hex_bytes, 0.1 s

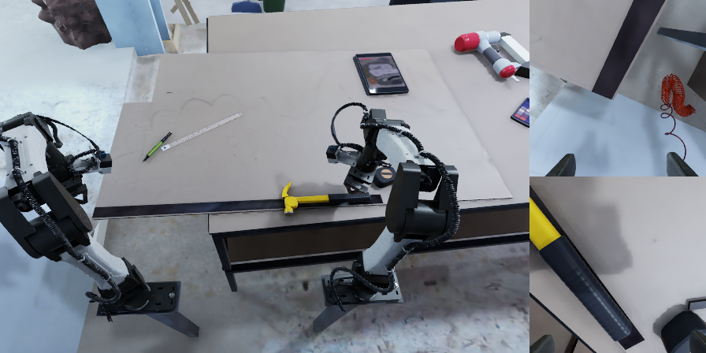R 284 794 505, -4 100 9, 45 -6 89, 93. L -494 728 420, 1 100 -1, 50 -1 -87, 64. Camera 888, 1 84 54, 100 -1 0

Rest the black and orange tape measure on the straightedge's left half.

7958A17FD7EC8298DA001800800800800800800529
